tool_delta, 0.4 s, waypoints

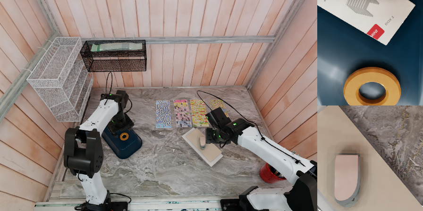R 258 734 392, 3 92 39, 100 -1 -5, 50. L -187 758 436, -1 100 -1, 80 2 60, 66. Camera 874, 0 78 63, 100 1 0

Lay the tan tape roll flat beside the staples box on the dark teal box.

R500500500 L498499479499500499501
